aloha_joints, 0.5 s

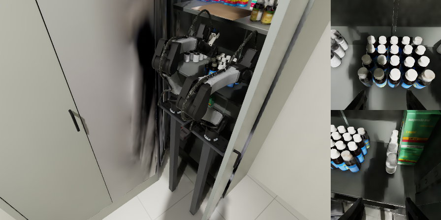R joints 0 42 40 -29 -9 -5, 277 -101 197, 84 15 -52, 17 -98 0, 56. L joints 16 59 47 -18 12 7, 341 189 213, 87 4 -49, 4 -100 -1, 55. Camera -564 -450 696, 48 58 -66, 77 -64 0
[0.281, 1.034, 0.829, -0.311, 0.204, 0.125, 0.59, -0.002, 0.739, 0.692, -0.505, -0.152, -0.094, 0.60]

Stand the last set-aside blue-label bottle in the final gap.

[0.312, 0.944, 0.794, -0.413, 0.263, 0.162, 0.60, -0.002, 0.739, 0.692, -0.505, -0.152, -0.094, 0.61]
